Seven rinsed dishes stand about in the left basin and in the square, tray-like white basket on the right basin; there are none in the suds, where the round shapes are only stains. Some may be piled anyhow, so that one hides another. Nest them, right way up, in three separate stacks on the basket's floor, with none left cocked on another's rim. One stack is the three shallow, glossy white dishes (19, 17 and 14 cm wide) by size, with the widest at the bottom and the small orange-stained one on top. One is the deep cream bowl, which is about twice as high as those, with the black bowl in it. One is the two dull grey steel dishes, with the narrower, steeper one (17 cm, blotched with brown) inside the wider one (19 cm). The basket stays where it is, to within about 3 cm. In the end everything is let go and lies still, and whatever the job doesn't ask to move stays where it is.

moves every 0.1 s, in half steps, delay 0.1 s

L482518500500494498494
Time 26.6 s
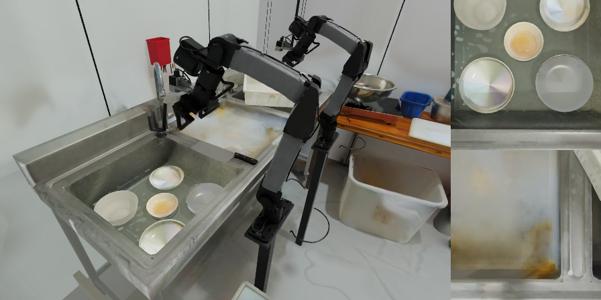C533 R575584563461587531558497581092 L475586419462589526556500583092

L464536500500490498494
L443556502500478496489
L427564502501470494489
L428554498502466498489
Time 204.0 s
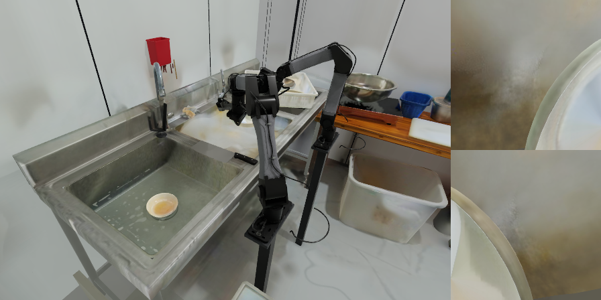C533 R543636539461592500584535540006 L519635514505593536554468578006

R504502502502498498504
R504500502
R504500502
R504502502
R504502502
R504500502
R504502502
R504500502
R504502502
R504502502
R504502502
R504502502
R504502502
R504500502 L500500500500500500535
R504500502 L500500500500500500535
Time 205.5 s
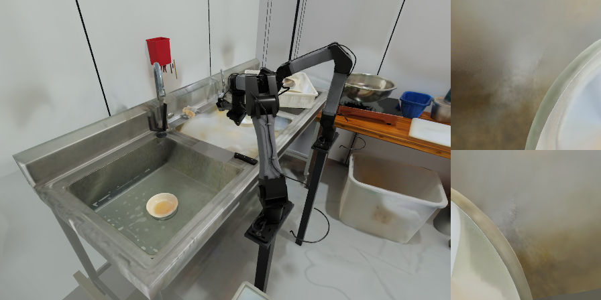C533 R543636539462592500585535540006 L519635514505593536554467578020

R504500502 L500502500498500500520
R500492502 L500506496
R498490502 L498508496
R498488502 L501514492
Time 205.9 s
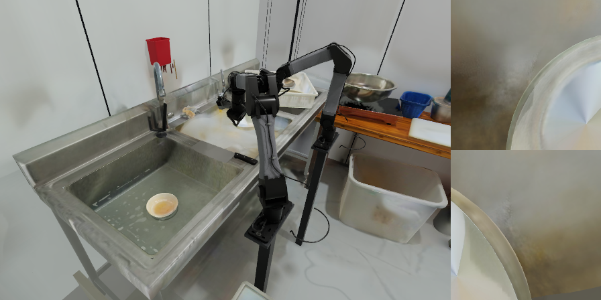C533 R544638539464593500585533541006 L519633515505593538554466577040

R496488504 L500490480
R496488504 L499468470
R496488504 L485452450494500499500
R496488504 L475444433494500499500
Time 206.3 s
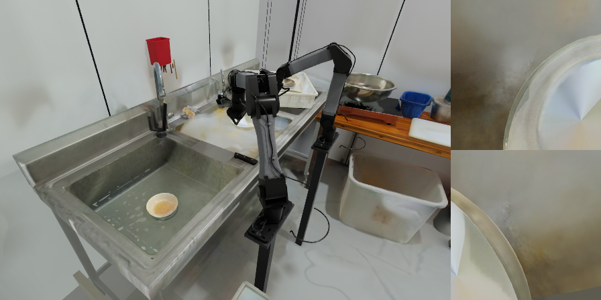C533 R544638539464593500585533541006 L519629514505592539554465576040

R496488504 L470456428492500499500
R496488504 L453494420488500499500
R496488502 L443534415482502498500
R496488502 L438562409478504498500
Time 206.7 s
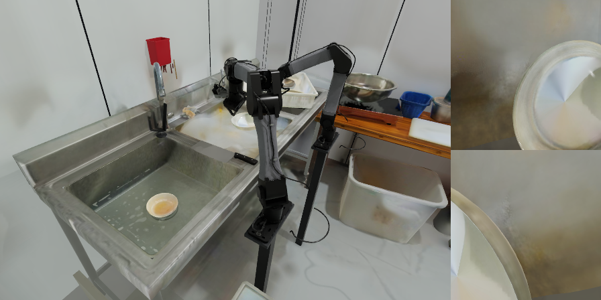C533 R544638539464593500585533541006 L512617507504590544553461575040

R496488502 L454560428480504498500
R507480513 L455554435486506498500
R515474524 L455548439490508499500
R525466533 L443550431492506499500
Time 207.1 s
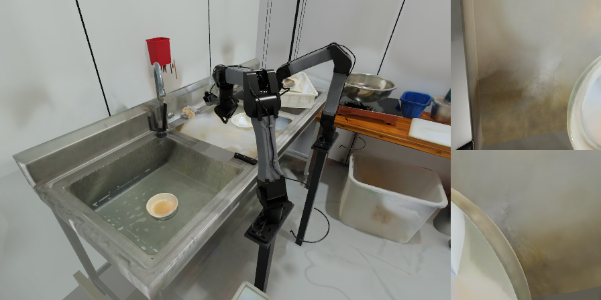C533 R545638541465594501586532541006 L504623497505592539552465578040

R516464522501498506500 L450544446494506499500
R519448524501494508500 L451546448496506500500
R527436533501494510500 L453550449496508500500
R535428544499494510500 L445554437494506497500
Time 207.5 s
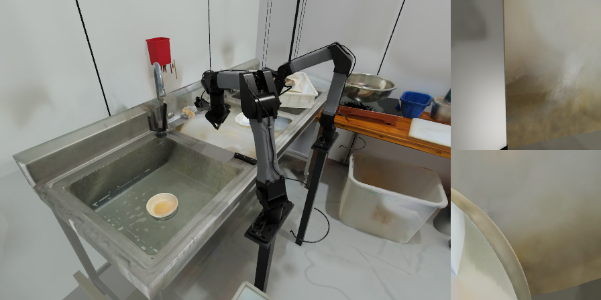C533 R551637547467594502587529539006 L494626490504592539552465578040

R525436531499494512500 L455546449494506497500
R525438525499490510500 L455546449496506498500
R531440526497488510500 L458550447496508498500
R540432535495490509500 L451558436494508497500
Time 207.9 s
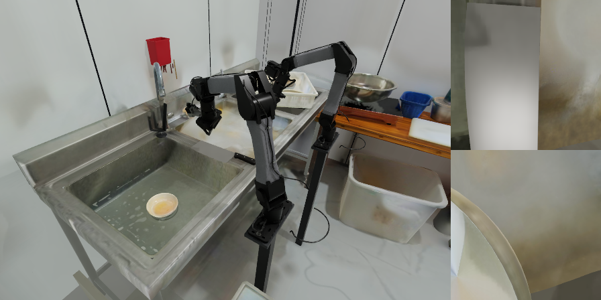C533 R557631555467594503587530539006 L485630484504592539552464578040

R531438528497492510500 L458550445494506497500
R530440523497492510500 L460552447494508497500
R532442522497494510500 L460556445494508495500
R539436528495496509500 L453566436495508493500
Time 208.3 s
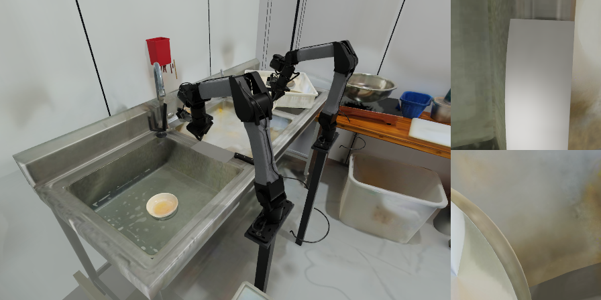C533 R564625564466594504587530538006 L476632477502591541553464577040

R529444525497498508500 L464566444493506493500
R530448523497504506500 L466574446491508491500
R532454524496510504500 L466582446489508489500
R539452532494516501500 L457590437489508487500
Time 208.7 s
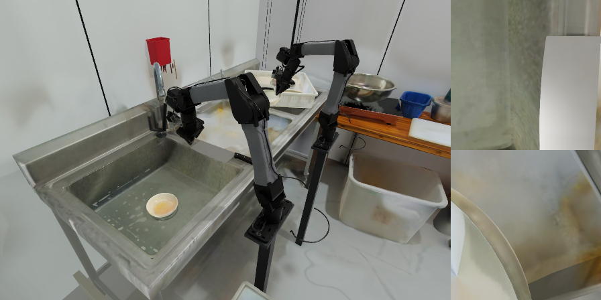C533 R571617572466594508589530534006 L467633470500591542554464576040

R529460527494516503500 L466584444489506487500
R527464527494518501500 L464576448491506489500
R531468526494520497500 L461570451495508489500
R540462539494526497500 L452574446495508489500
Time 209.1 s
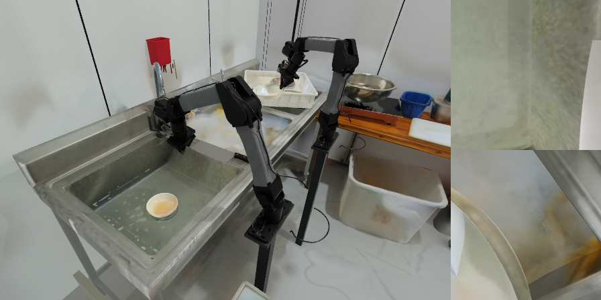C533 R577611579467594512592529525006 L459639462501591541553465577040

R531470532496524498500 L461568451495506489500
R531472530496526498500 L465568450493506489500
R531474528494528495500 L465568452495508487500
R538468538494534495500 L456572445495508487500
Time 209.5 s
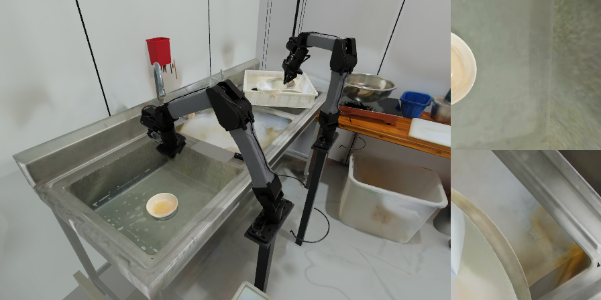C533 R583607585471594517595527514006 L449643456500591541554465577040

R531474532496528498500 L472572447494506485500
R533478530496530498500 L478576443494506483500
R535480530494532497500 L478576447494508481500
R540476541494536495500 L468582442494508481500
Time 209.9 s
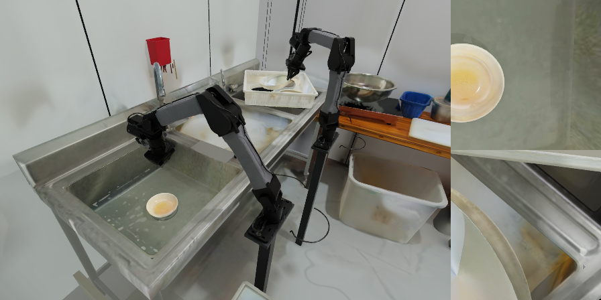C533 R589603592475595521597525501006 L438646449497591542555466577040

R531482532496530498500 L484578446494506479500
R531486532496530496500 L494586445494506477500
R535488530494532495500 L494588447494506477500
R541484545496536496500 L482596446496506477500
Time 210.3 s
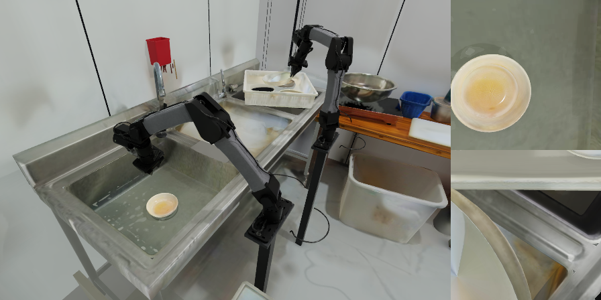C533 R594601598481595524597522488006 L429651442497591542555467577040

R534488536496530496500 L495590451494504477500
R538494536496532496500 L505600452495504475500
R542500539494534495500 L509608457497506475500
R547500547496538496500 L503616458496506477500
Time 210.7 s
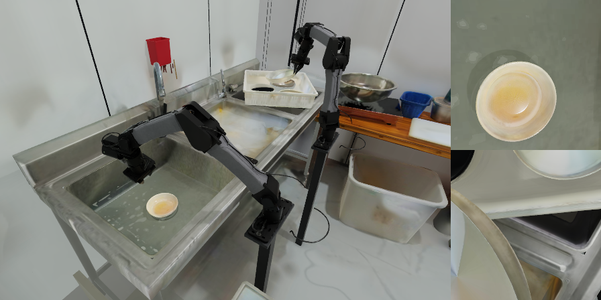C533 R601600605487596526595520474006 L422658437496591541555467577040

R554510554497542494500 L512624461497504475500
R558516557497544494500 L526624469496504477500
R553520552497540494500 L530614481498504480500
R552528554497540494500 L531602489498504482500
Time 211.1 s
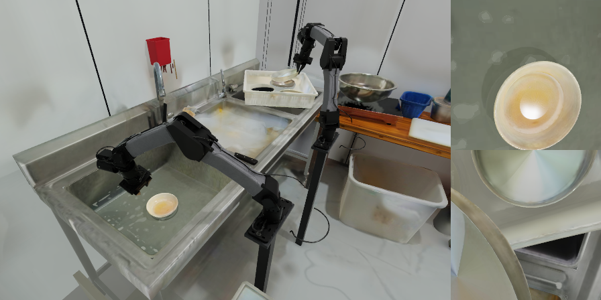C533 R609603615495596526589517457006 L419668433499591540554466577040

R550536554497540494500 L531598489498504482500
R552542558499540494500 L536598488498502482500
R537528544501530494500 L538588488498502482500
R539530549504526496500 L538578488498502482500
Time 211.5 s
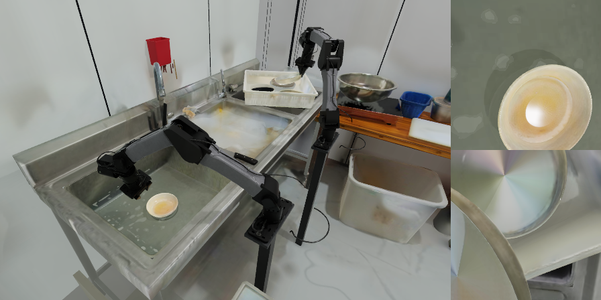C533 R617610621502598521581510442006 L418672433499591541555467577040

R538530559508524497500 L542576487498502480500
R541536565508522497500 L546576485498502478500
R534530558508520497500 L548576485498502478500
R527528549508514497500 L548576485498502478500
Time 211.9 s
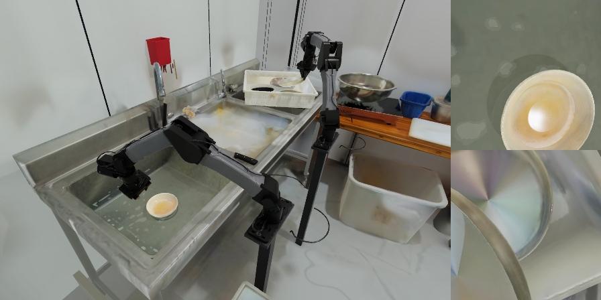C533 R623617627505598519576509435006 L417672433497591541555467576040

R519522542510508497500 L548576485496502477500
R519520542510506499500 L550576485497502475500
R520526538508506499500 L550576485497502475500
R517532530504504498500 L550576485497502475500
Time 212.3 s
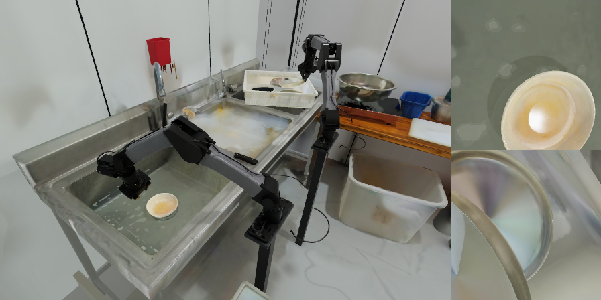C533 R626619630506597522574511434006 L417673433497591541556467576040

R509530523 L550574485497502475500
R502530516 L548574485496502477500
R500532514 L544566485498502480500
R502532514 L540554486498502482500
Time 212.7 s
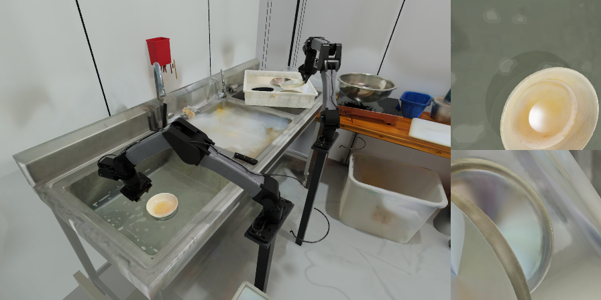C533 R627622632506597522573511433006 L419676433500591540555466576040

R502530514 L536548488498502484500
R502522514 L536548488498502484500
R503516512 L536548488498502484500
R503510512 L534548488498500484500
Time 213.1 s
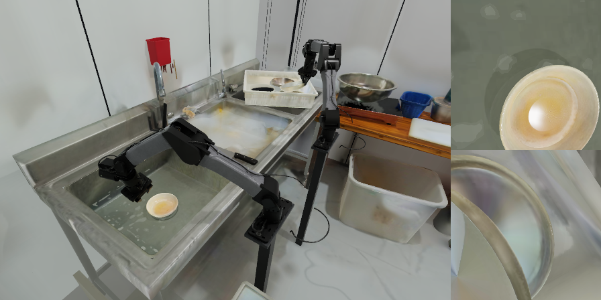C533 R627625632506597522574511433006 L419676433500591540555466576040

R503508510 L534548488498500484500
R503510508 L534548488500500484500
R503510508 L534548488498500484500
R503510508 L536548488498500484500
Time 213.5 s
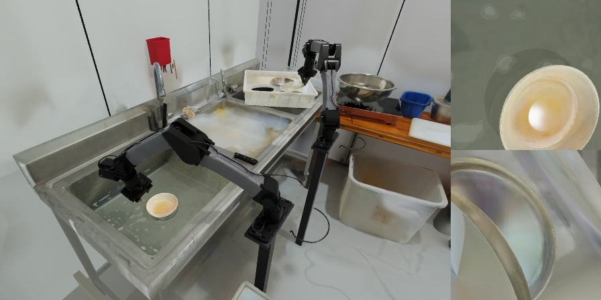C533 R627625633506597523574511433006 L419676433500591541555466576040

R503508508 L536548488498500484500
R501508506 L536548488498500484500
R503508508 L536548488498500484500
R503508508 L536548488498500484500
R503508508 L536548488498500484500
R501508508 L536548488498500484500
R503508508 L536548488498500484500
R503508506 L529542489500500486500
R502508504 L519530492499500490500
R502508504 L509512495
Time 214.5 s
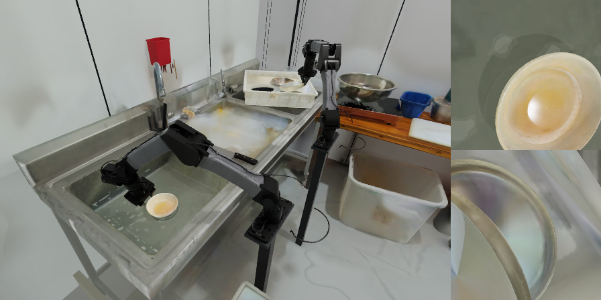C533 R627625633506597523574511433006 L423682432506592540553464577040

R502508504
R502508504
R502508504
R502508504
R502508504
R502508504
R502508504
R502506504
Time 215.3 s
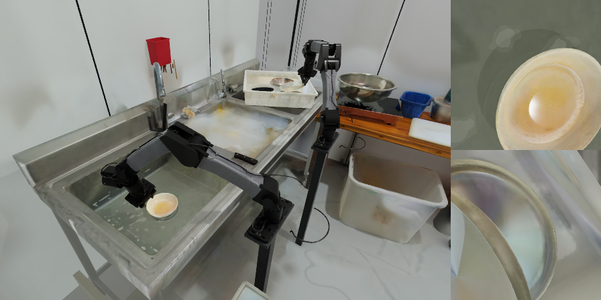C533 R627626633506597523574511433006 L423682431506592540553463576040

R502506504
R502504504
R502504502
R502504502
R502504502
R502504502
R502504502
R502504502
R502504502
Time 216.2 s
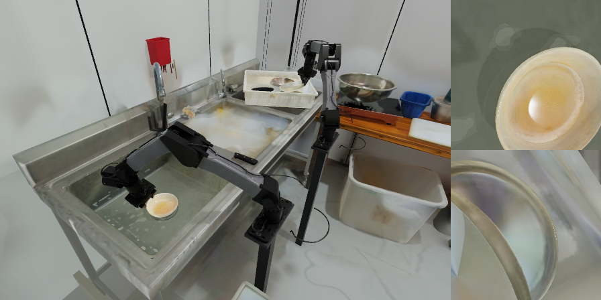C533 R627626633506597523574512433006 L423682431506592540553463576040

R502504502
R502504502
R500504502
hold
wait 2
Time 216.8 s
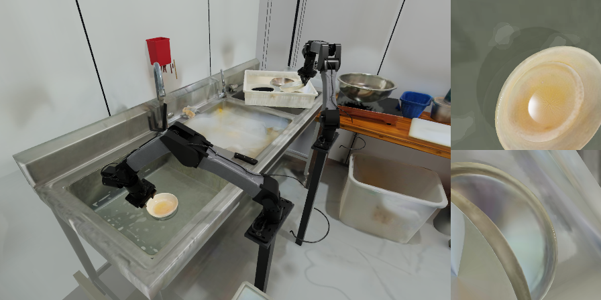C533 R627626634507597523574511433006 L423682431506592540553463576040

hold
R502518500502502502500 L498514502
R504534500504504504500 L498532500
R506550501505504507500 L498554500
R506540505511504507500 L498572500
R500516514517504508500 L496574502
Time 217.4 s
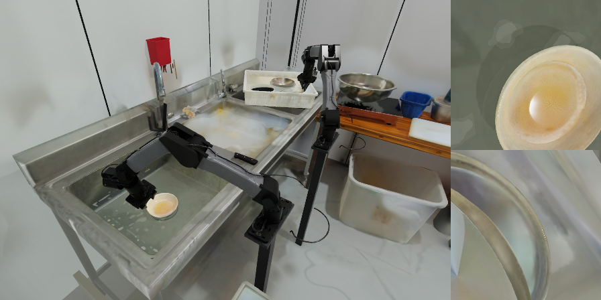C533 R629639631507598518573508432006 L424686431508592540552463577040

R496494520519504506500 L494566501
R492484515517502506500 L490552503503500506500
R493486505511502505500 L488544503503500506500
R492486499508502505500 L488540503503500506500
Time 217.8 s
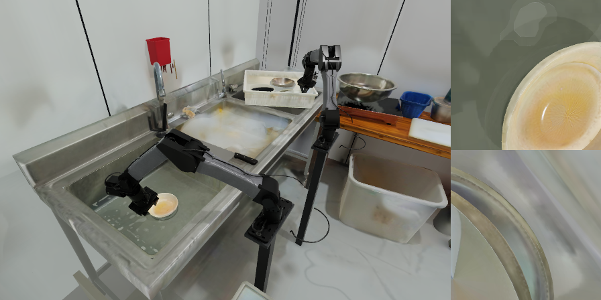C533 R629642634506597524572512432006 L424693431508591540552462576040

R492486499508502505500 L490536503
R492486497506502505500 L490532503
R492488495506502505500 L490530503
R493490493 L490532503
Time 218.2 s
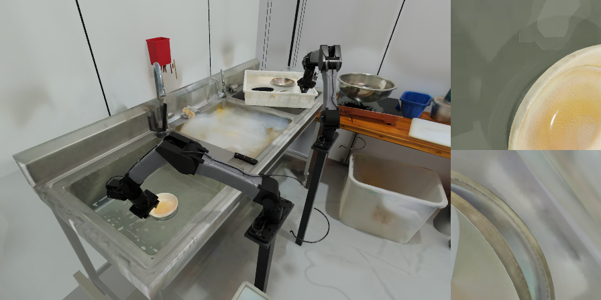C533 R629643635505597525572514432006 L424696431508591540552462576040

R493492493 L490534503
R493490491 L492528503
R493488489 L490520503
R493486489 L485512504501500506500
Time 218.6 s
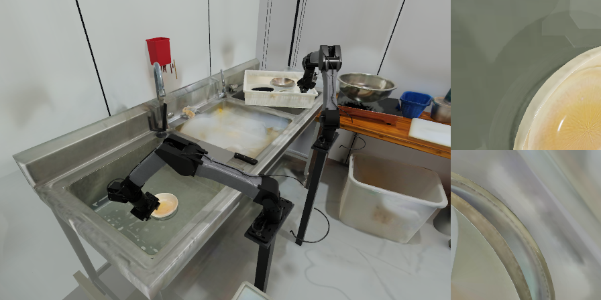C533 R629644635505596527572515432006 L425699431509591540552461576040

R493486489 L485510504501502506500
R493486487 L486510502501502506500
R493486487 L486510502501500506500
R493486487 L485510504501500506500
R493484487 L485510504
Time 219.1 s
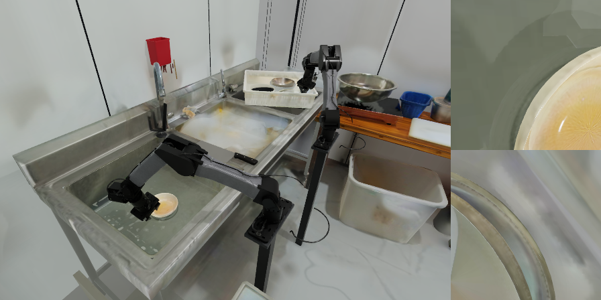C533 R629644635505596527572515432006 L425699431509591540552462576040

R493484487 L485510504
R495484489 L485510504
R495484489 L485510504
R493484489 L488510503
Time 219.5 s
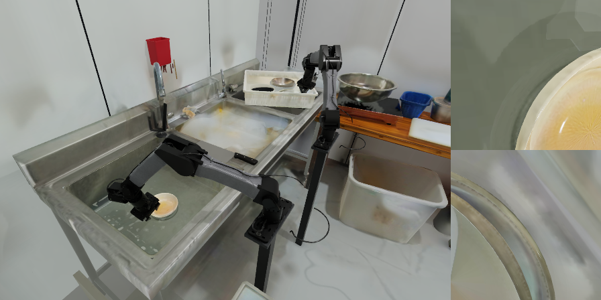C533 R629644635505596527571516432006 L425700431508591540552462576040

R493484489 L490504503
R495484489 L490498503
R495484489 L490496503
R495484489 L492496503
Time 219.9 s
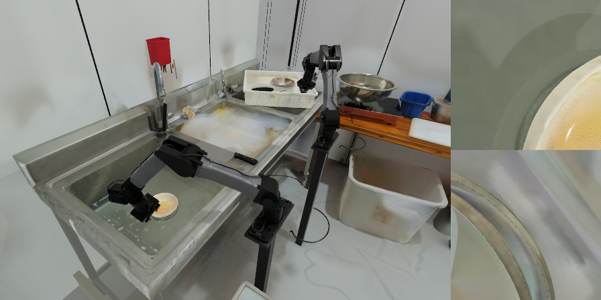C533 R629644635505596527571516432006 L424701431507591540553462576040

R495484489 L492496503
R495484489 L492496503
R495484489 L492496503
R495486491 L492496503
R497486494 L492496501
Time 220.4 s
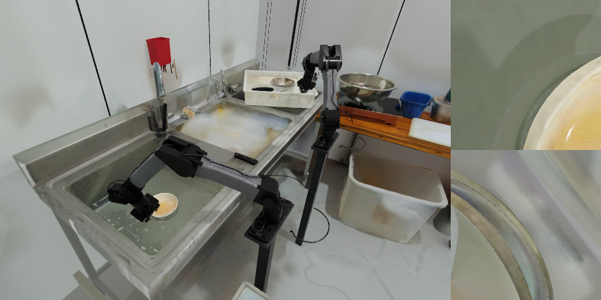C533 R629644634505596527571515431006 L424701431507591540553462576040

R496488496 L494496501
R496488498 L494498501
R496488498 L496498502
R496488498 L496498502
R496488498 L496498502
R496488498 L496498502
R496488500 L496498502
R498488500 L496498502
R498490500
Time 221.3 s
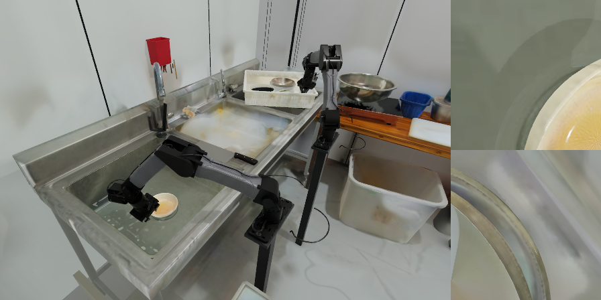C533 R629643633505596526571515431006 L423701431507591541553462576040

R498490502
R498490502
R498490502
R498490502
R498490502
R496490502
R498492502
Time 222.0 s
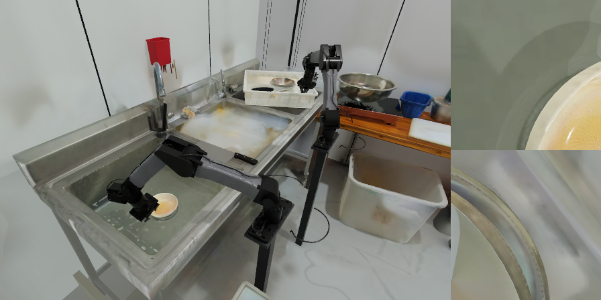C533 R629643633505596526571515431006 L423700431506591541553462576040

R498494504
R500494504
R500496504
R500496504
R498496504500498500514 L500500500500500500494
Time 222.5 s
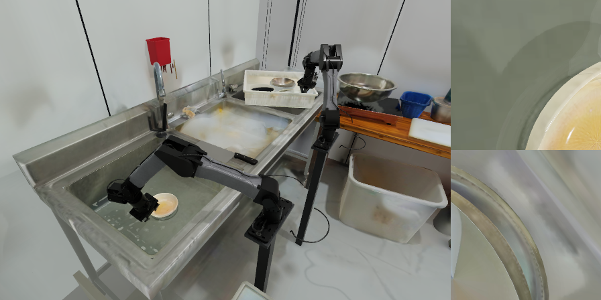C533 R629643633505596526571515431006 L423701431506591541553462576040

R498496504500498500513 L500500500500500500494
R500496504500500500508 L500500500500500500489
R499498506 L500500500500500500489
R499500506 L500500500500500500489
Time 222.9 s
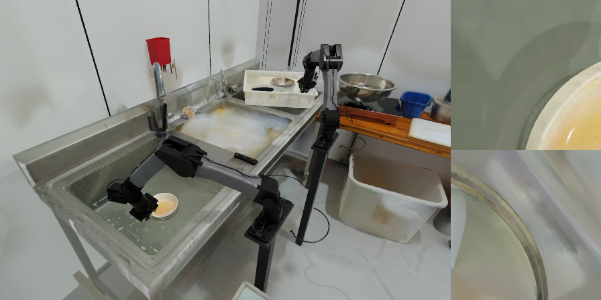C533 R629642633505596526571515431018 L423701431506591541553462576025

R499500506 L500500500500500500489
R499500506 L500500500500500500489
R499500506 L500500500500500500491
R499500506 L500500500500500500493
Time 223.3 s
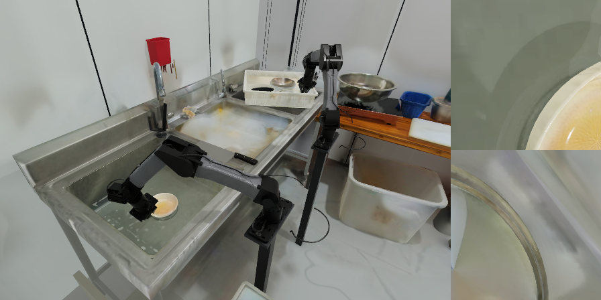C533 R629642633505596526571515431018 L423701431506591541553462576009

R501500506 L500500500500500500495
R501502506 L500500500500500500495
R500504504 L500500500500500500495
R500508502 L500500500500500500495
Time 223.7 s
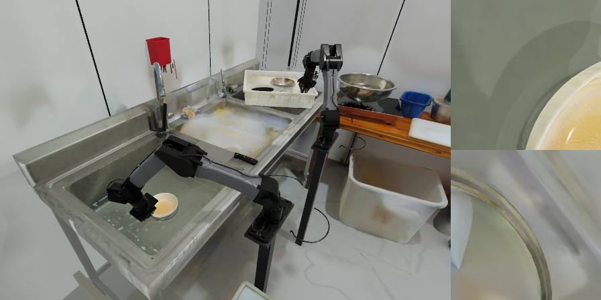C533 R629641634505596527571516431018 L423701431506591541553462576006

R500480498498498500512 L500472500500500500504
R501454494498498500512 L500446500
R494416481500498502506 L504402502
R490390467498496502500 L506356503
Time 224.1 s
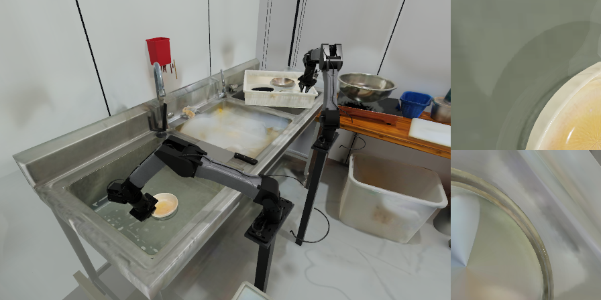C533 R629635634505596529571517431029 L423700431507591541553462576006

R474404447496492502500 L517336514
R479444453494492501500 L512360515
R464476442490490501500 L528380521
R457492437488486501500 L545400529499502494500
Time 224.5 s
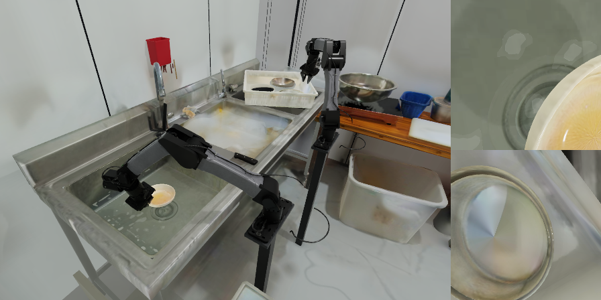C533 R627618629504594533572520434029 L421683432502591541554464576006

R460504443488488501500 L555420528497502490500
R455502437490486501500 L554406536499502494500
R451504432492484501500 L552392540
R444506425492482503500 L556380540500500500500
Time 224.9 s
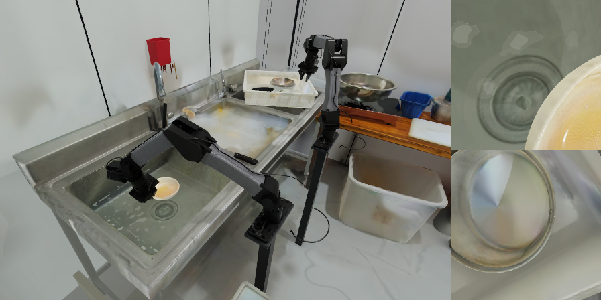C533 R620615621501595532576520438029 L428677436508591540554462575006

R452508440492484501500 L544392535
R454510443494484501532 L546396535
R453516438492484501532 L555404534498498498500
R444520427492482503516 L566402538496500496500
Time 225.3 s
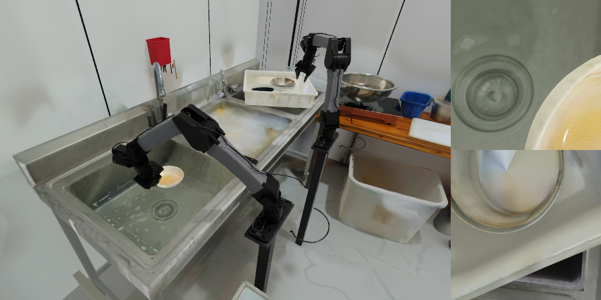C533 R612612611497595532581521445060 L433665442506591541556463574006

R452514444494484503500 L559410533
R454514445494484503500 L557406532
R452518440494484501500 L559404529
R441524429492480501500 L567400532496498498500
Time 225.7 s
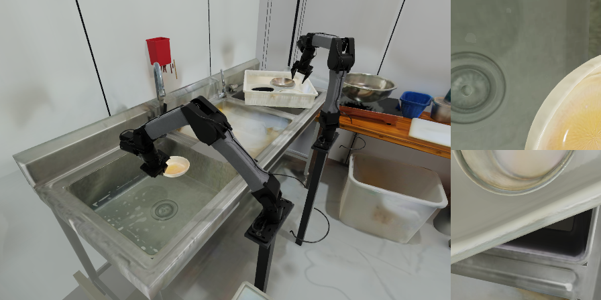C533 R604610602493594533585523452061 L439656449508591541557462573006

R452522442494484501500 L558412525
R454522445494484501500 L561412529
R454526443494484501500 L563414529496498498500
R443528433494480501500 L571408534
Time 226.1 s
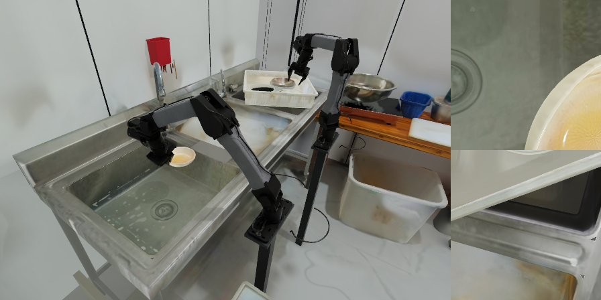C533 R596610592488594532589524461061 L445648455509591541558462572006

R454524447494484501500 L561416527496500500500
R455522449496486502500 L561414529
R454524447496484502500 L561412533498498504500
R445528436496482502500 L566408540
